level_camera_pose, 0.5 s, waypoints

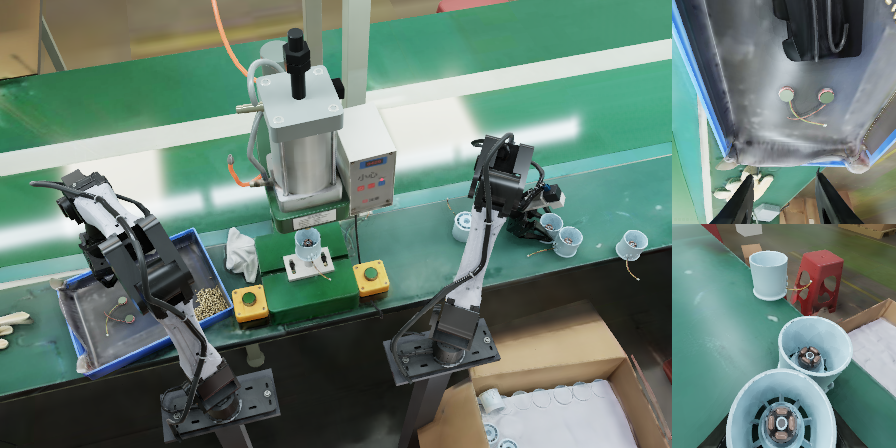R 497 1190 830, 84 42 -34, -36 -2 -93, 52. L -470 1094 648, -21 97 -13, 53 0 -85, 42. Camera 1215, 0 82 58, 100 0 0
R624798458584542466464498407052 L383773412479597487553500415042

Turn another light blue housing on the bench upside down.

R622794459584543466464497407011
